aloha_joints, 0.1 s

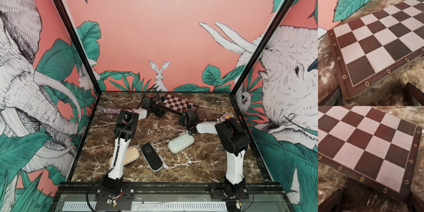R joints 28 117 63 6 26 18, 463 -143 19, 73 -12 -67, -6 -99 10, 92. L joints -17 140 96 6 28 28, 563 44 16, 52 -66 -55, -82 -57 -9, 92. Camera -129 87 894, 63 -2 -78, 0 -100 2
[-0.304, 2.452, 1.682, 0.102, 0.480, 0.483, 0.98, 0.491, 2.036, 1.108, 0.103, 0.458, 0.319, 0.99]

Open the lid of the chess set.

[-0.354, 2.433, 1.640, 0.088, 0.443, 0.461, 0.99, 0.526, 2.062, 1.165, 0.069, 0.440, 0.326, 0.99]
